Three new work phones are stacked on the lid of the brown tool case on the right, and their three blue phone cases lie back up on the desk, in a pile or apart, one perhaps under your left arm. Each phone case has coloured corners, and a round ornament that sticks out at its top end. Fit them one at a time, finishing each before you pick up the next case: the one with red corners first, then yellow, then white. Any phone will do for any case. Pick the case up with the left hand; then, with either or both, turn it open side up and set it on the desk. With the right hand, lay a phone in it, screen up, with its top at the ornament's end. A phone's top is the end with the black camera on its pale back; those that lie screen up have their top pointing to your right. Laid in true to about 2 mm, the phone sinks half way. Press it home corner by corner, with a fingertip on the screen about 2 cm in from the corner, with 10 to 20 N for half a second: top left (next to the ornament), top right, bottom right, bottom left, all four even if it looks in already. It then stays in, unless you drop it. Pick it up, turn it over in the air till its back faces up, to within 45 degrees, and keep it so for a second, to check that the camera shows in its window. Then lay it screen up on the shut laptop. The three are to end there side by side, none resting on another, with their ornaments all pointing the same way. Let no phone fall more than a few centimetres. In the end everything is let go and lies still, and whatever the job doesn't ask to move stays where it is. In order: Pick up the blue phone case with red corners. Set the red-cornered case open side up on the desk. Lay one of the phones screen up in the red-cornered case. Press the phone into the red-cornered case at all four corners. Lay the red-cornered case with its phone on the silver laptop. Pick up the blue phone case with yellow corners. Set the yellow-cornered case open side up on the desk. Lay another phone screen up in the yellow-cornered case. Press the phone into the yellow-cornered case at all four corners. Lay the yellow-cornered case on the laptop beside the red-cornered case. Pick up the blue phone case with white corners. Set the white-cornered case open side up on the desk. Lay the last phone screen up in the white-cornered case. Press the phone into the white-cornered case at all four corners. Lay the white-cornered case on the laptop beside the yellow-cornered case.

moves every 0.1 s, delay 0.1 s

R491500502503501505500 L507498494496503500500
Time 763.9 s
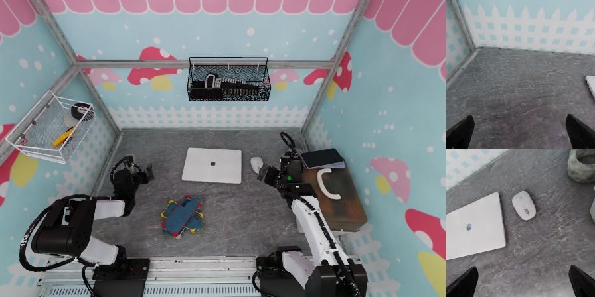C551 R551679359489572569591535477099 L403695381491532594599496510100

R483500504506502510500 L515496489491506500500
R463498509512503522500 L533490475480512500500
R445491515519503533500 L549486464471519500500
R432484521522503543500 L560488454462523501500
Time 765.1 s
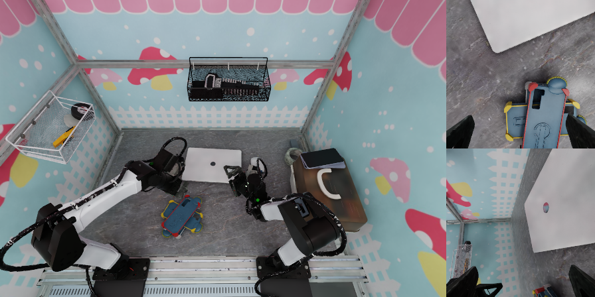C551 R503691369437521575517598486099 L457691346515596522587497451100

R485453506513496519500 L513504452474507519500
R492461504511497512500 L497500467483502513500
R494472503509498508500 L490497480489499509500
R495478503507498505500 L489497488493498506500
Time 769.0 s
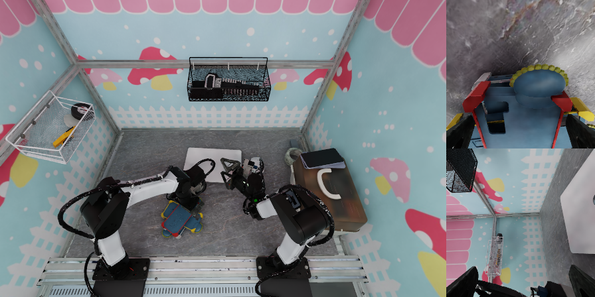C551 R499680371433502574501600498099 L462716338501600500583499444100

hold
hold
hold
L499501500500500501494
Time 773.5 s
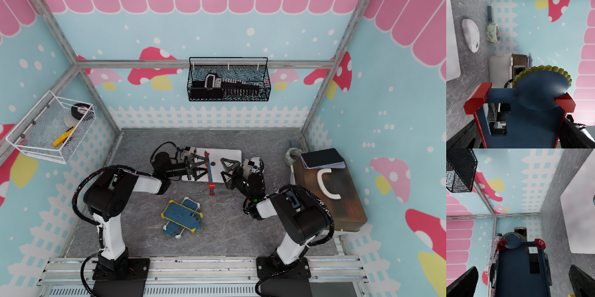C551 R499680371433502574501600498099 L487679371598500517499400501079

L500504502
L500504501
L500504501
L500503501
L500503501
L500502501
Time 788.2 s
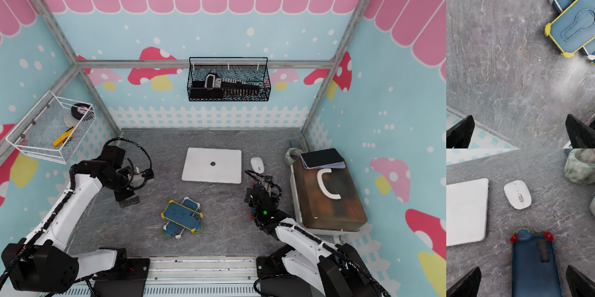C551 R543695354513559580597510477093 L413683341509597522541517410100

R538447502482535497500
R540447501483537496505
R541444500485538496505
R545445499487539494500
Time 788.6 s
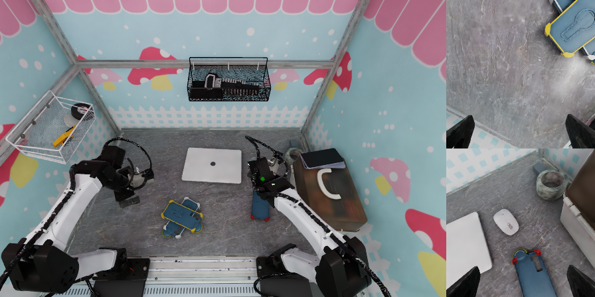C551 R550672363534566567584511447097 L413683341509597522541517410100

R549447498489539493500
R564464496490539492500
R577478494490540491500
R586491492490539491500
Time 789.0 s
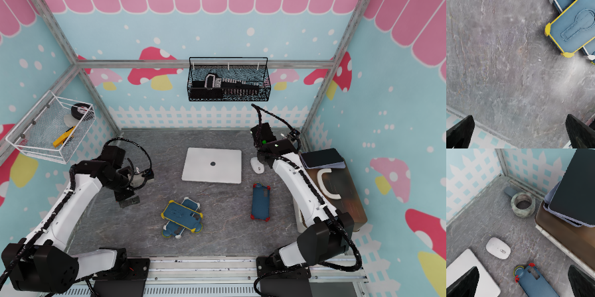C551 R566655369556568547557509418097 L413683341509597522541517410100

R584495496491537491500
R566497496493529492500
R549497496494522493500
R527498492494512494500
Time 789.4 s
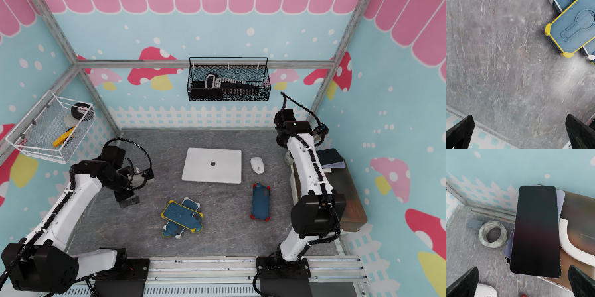C551 R589654370571567522526504404097 L413683341509597522541517410100

R514498492495507495500
R507499491495504496500
R506499492495503496500
R506499493495502496500
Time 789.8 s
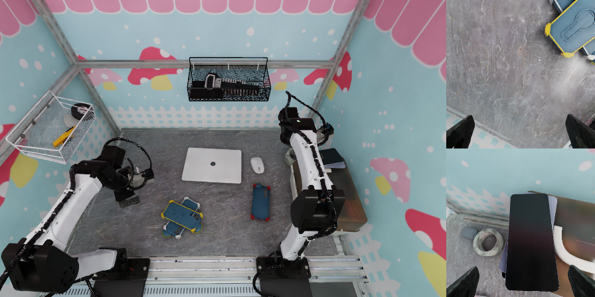C551 R590654370572567520523504403097 L413683341509597522541517410100

R506499494495502496500
R506499495496502496500
R504500497497502497500
R503500498
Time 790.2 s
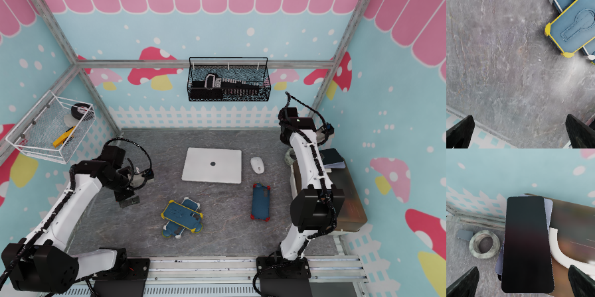C551 R591653369574565516522500402097 L413683341509597522541517410100

hold
hold
hold
hold
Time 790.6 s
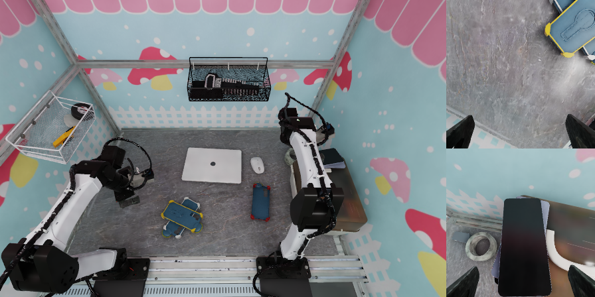C551 R592653368575565515521498402097 L413683341509597522541517410100

hold
R504502501
R508504502
R518508503501499500500
R524513505501498499500
R518511504
R515505505503497500500
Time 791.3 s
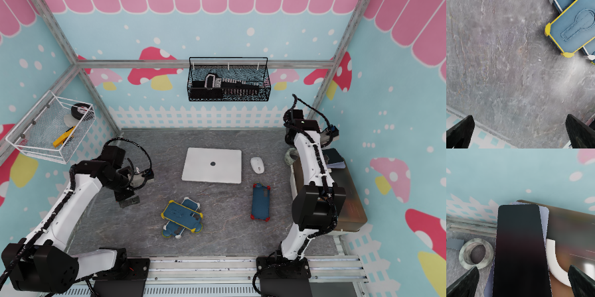C551 R600658368576564511518496402097 L413683341509597522541517410100

R512501506505496500500
R512503505504496500500
R509506503504497501500
R503506504504496501500
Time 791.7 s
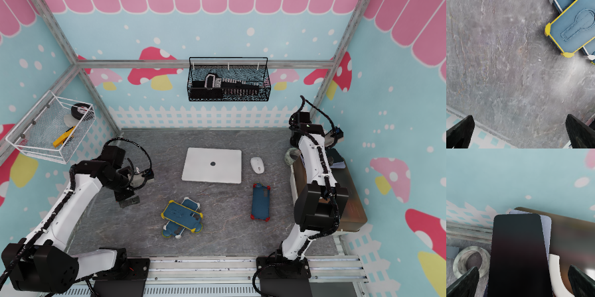C551 R605660369577562512518497402097 L413683341509597522541517410100

R499506504504496502500
R497505503504496502500
R497505502504497502500
R496506501503497502500
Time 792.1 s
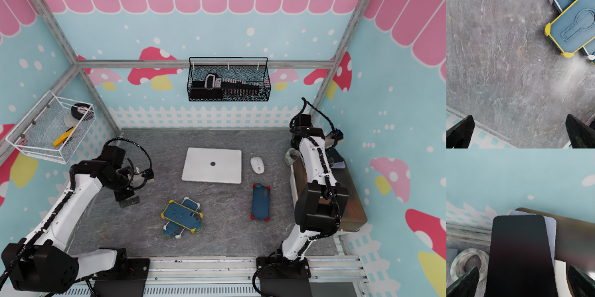C551 R606663370578562513519497402097 L413683341509597522541517410100

R496505501503497502500
R496503501503497502500
R496501500503497502500
R495499500503497502500
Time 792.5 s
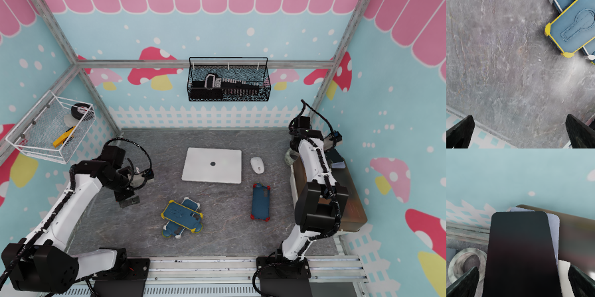C551 R606665370578562513519497402097 L413683341509597522541517410100

R496498500503497502500
R496498499503497503500
R496498499503497503500
R496498500502498502500
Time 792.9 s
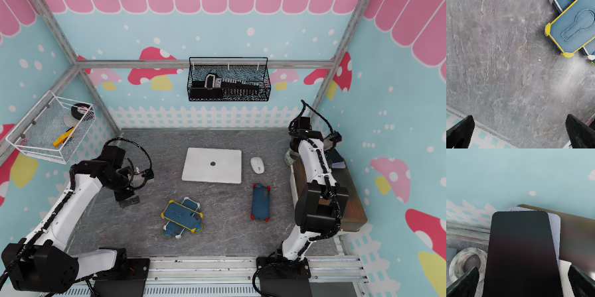C551 R605664370577562515520499402097 L413683341509597522541517410100

R497499501
R498502501
R498502501
R499502501
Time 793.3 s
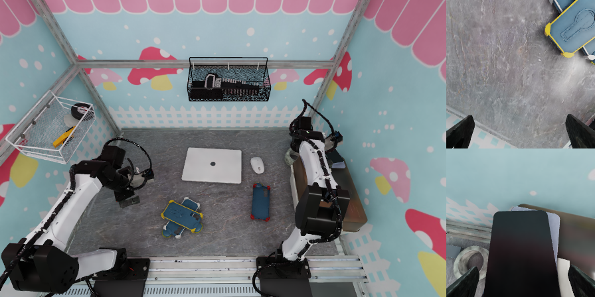C551 R605664370576563516521500402097 L413683341509597522541517410100

hold
hold
R499501500500500500492
R499501500500500500492
R500501500500500500484
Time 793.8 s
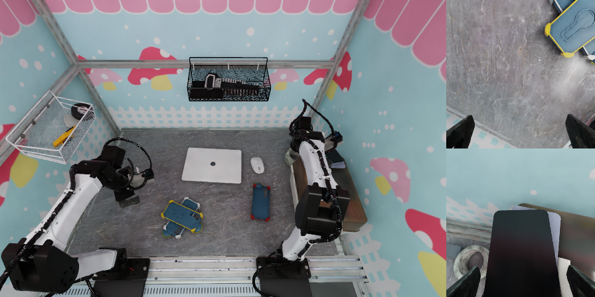C551 R605664370576563516521500402090 L413683341509597522541517410100

R500500500500500500484
R500500500500500500484
R500500500500500500484
R500500500500500500485
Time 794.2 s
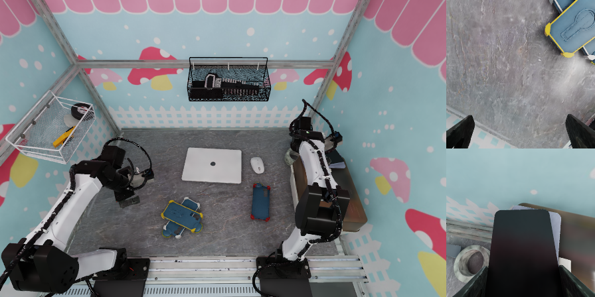C551 R605664370576563517521501402075 L413683341509597522541517410100

R500500500500500500492
R500500500500500500492
R500500500500500500492
hold
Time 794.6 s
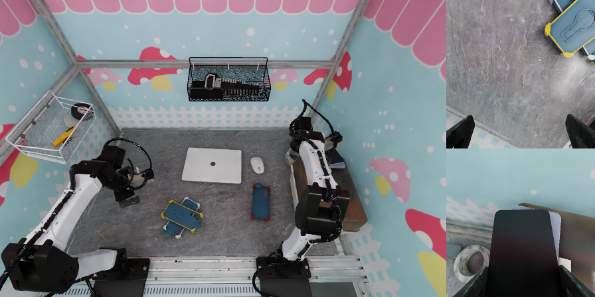C551 R605664370576563517521501402075 L413683341509597522541517410100

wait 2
R500497500
R500494500
R492486498
R483478497
R462472494500499500490
R445470493502497499490
R432481488501490499490
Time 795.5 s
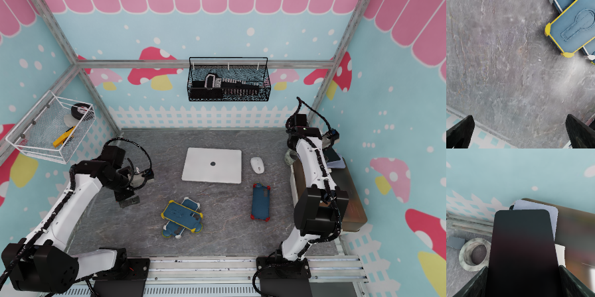C551 R594659370573565520526501403075 L413683341509597522541517410100

R430491482500484498490
R432496479501476498490
R433498479502470498490
R437505484504467500490
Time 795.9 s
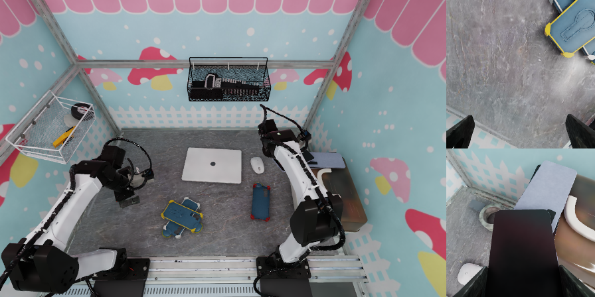C551 R568661365565567536551498414075 L413683341509597522541517410100

R438512490504465501490
R454531491503466502490
R466544491504468503490
R478556490505469503490
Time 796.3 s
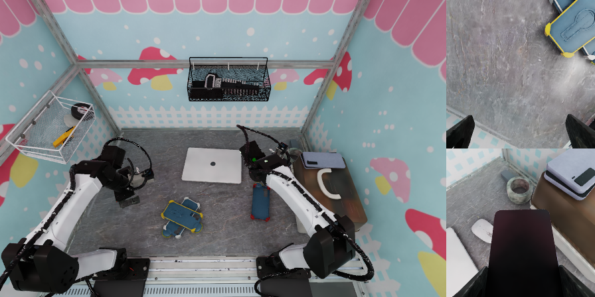C551 R552673356546569555579496438075 L413683341509597522541517410100

R481557493508469503490
R479555498511469503490
R476552501514468503490
R476540508515472504490
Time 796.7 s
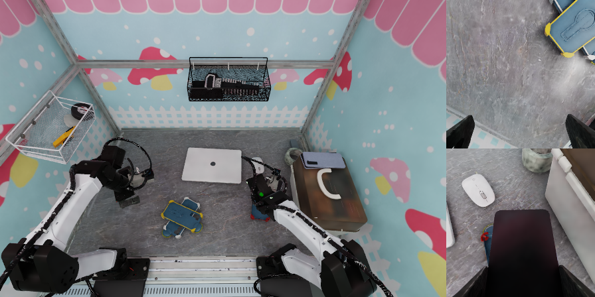C551 R552701345530572563593494463075 L413683341509597522541517410100

R476529513516477504490
R478512521517485505490
R481504525516491506490
R485496524514495506490
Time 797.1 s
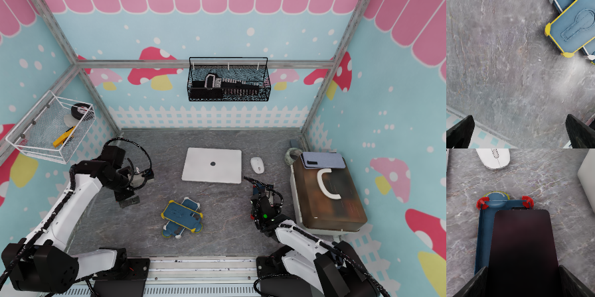C551 R549716343518570569598495480075 L413683341509597522541517410100

R487493521512497506490
R489492516509497505490
R491491513508498504490
R493491511506499503490
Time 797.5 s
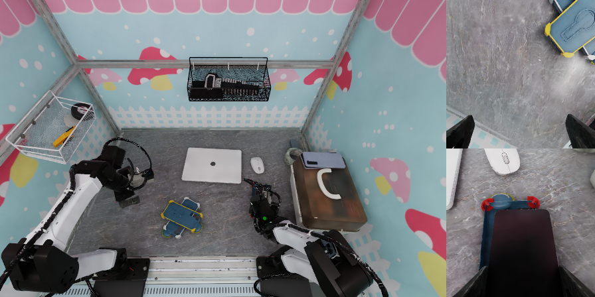C551 R547716346514566574599498483075 L413683341509597522541517410100

R494491510506499503490
R495491510505500502490
R495491510505500502490
R495492509504500502490
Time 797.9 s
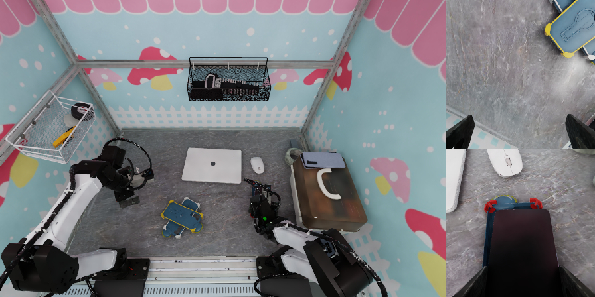C551 R547716346513565574599499483075 L413683341509597522541517410100

R497492508504500502490
R497493506503500501490
R497494505
R498496503
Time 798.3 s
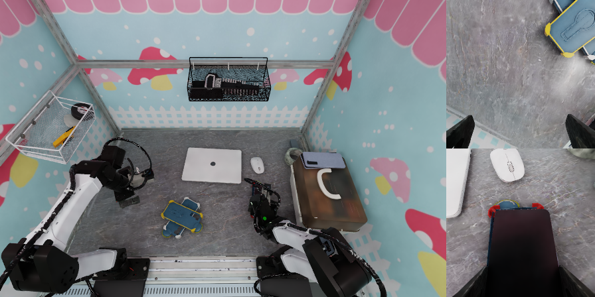C551 R546715347512564576599501483075 L413683341509597522541517410100

R499496503
R500497502
hold
hold
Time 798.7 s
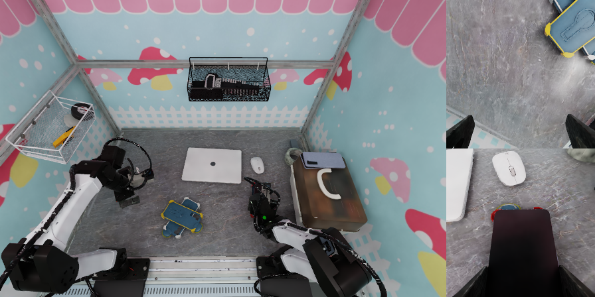C551 R545714348512563577599501483075 L413683341509597522541517410100

hold
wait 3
R500502501500499500490
R500502504500498500490
R498503506501497500490
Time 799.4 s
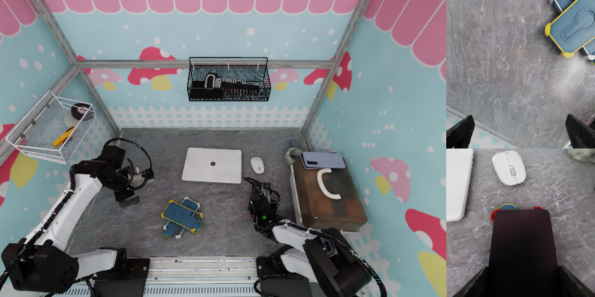C551 R546714348512563577599500484075 L413683341509597522541517410100

R497503507501496501490
R496501506502496502490
R496499505502497503490
R496499503501497502490
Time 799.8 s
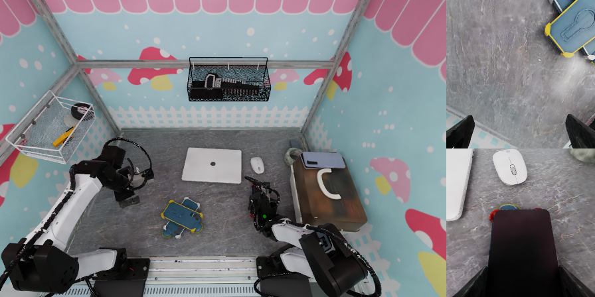C551 R546715350511563577599500486075 L413683341509597522541517410100

R497501501501498502490
R497501501
R498501501
R499502500
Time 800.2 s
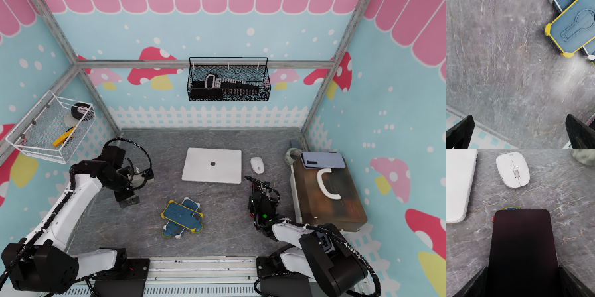C551 R545714351510562578599501487075 L413683341509597522541517410100

R500503499
R500503498
R501504497
R501504496
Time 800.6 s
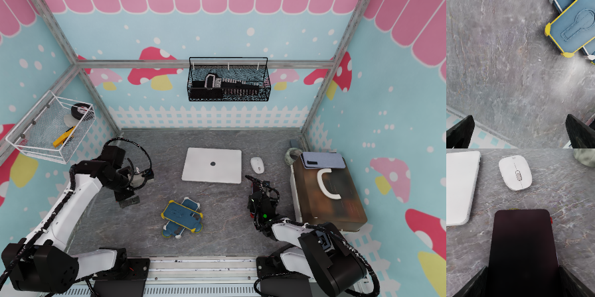C551 R545714351508562578599502488075 L413683341509597522541517410100

R501503497
R501502498
hold
hold
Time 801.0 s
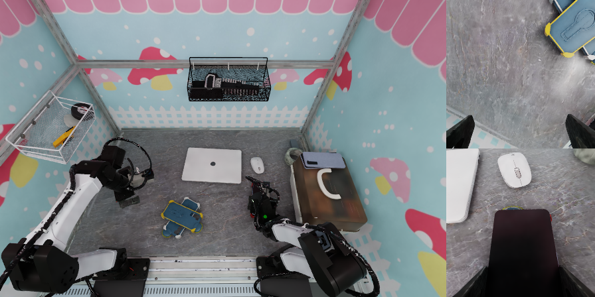C551 R545715350509562578599502488075 L413683341509597522541517410100

R500502499
R500502500
R500504500
R500503500
R500503501
R500503501
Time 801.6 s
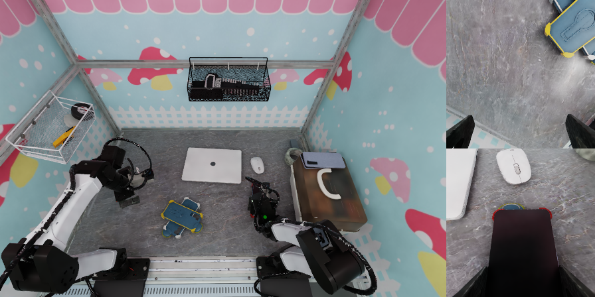C551 R545716350509563577599501488075 L413683341509597522541517410100

R500504501
R500504500
R500503500
hold
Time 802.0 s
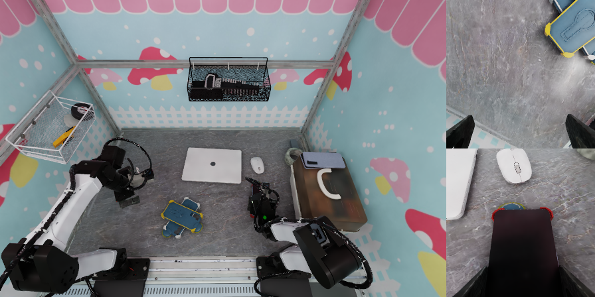C551 R545717350509562578599502488075 L413683341509597522541517410100

hold
R501502499
R501502499
R501502499
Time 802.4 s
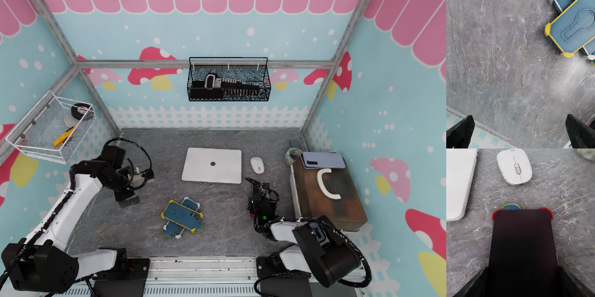C551 R545717351509562578599502488075 L413683341509597522541517410100

R501502498
R501502498
R501502498
R501502498
R501502498
R501502498
R501502498
R501502498
R501502499
R501502498
R501502499
R501502499
R501501499
R501501499
R501501499
R501501499
hold
R501501499
hold
R500501499498500500514
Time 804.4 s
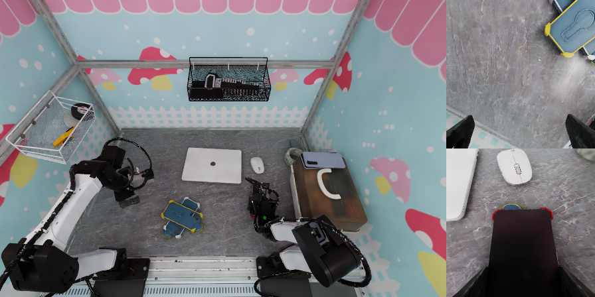C551 R545717351509562578599502488075 L413683341509597522541517410100

R500501499498500500514
R500501499499500500510
R498499502
R496495504
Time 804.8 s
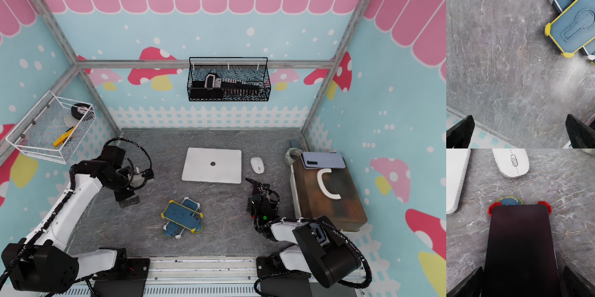C551 R546719349510564576599499487087 L413683341509597522541517410100

R496495505503500502500
R496495505503500502500
R496495505
R497493504
R498491503
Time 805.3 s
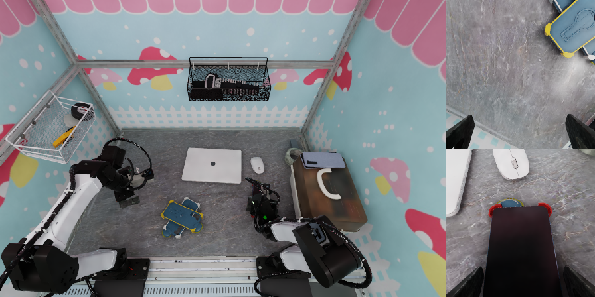C551 R546718350510563577599501487087 L413683341509597522541517410100

R499485504498500500492
R498479505495499499492
R497482509486498498484
R500494508475497497484
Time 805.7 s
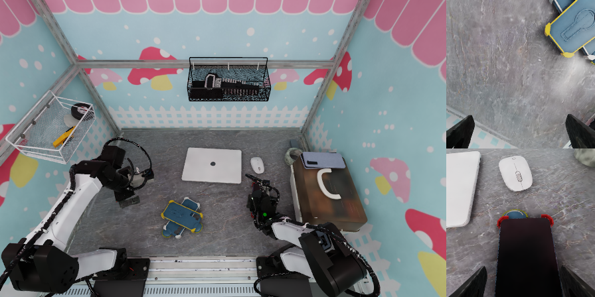C551 R544710354508563577599503487075 L413683341509597522541517410100

R501507507464497497484
R500517502457496497484
R499521498453495499484
R499520494452496502484
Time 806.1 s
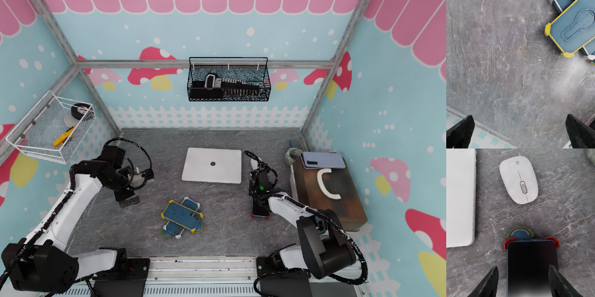C551 R543709364508583555599500487049 L413683341509597522541517410100

R499517491452497505484
R498514488453498507484
R498511481460498506484
R499509476467499505484
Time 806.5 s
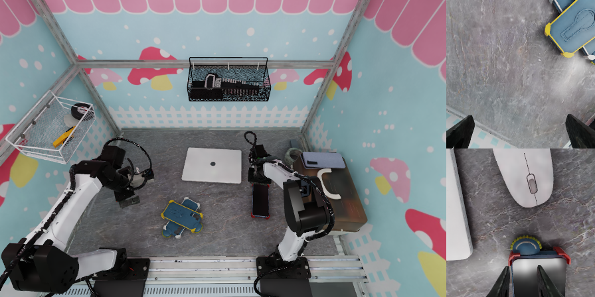C551 R542712372502598521599501486025 L413683341509597522541517410100

R500506470476498503485
R501504474483498502488
R501503478489498501491
R502502484492498501494
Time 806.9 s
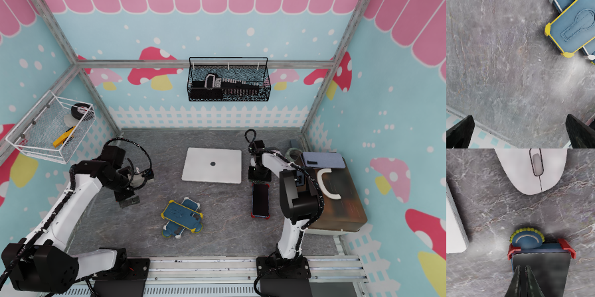C551 R542713367500600507599501486001 L413683341509597522541517410100

R502501488493499500500
R502502488493499500500
R502501491495499500500
R501501494496499500500
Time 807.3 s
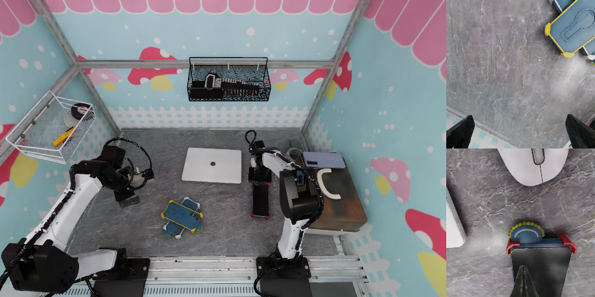C551 R542713365499600503599501486000 L413683341509597522541517410100

R501501497
hold
hold
hold
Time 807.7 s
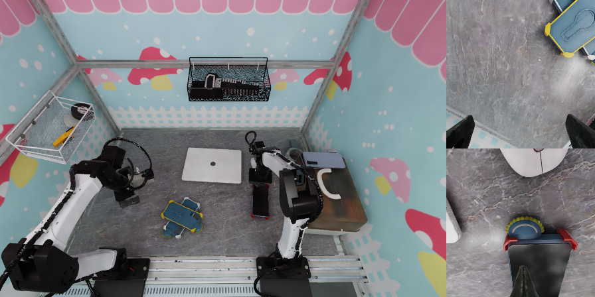C551 R542713364499600501599501487000 L413683341509597522541517410100

hold
R500502501
R500505501
R501511500499499499500
R502516499
R502514499
R502513498
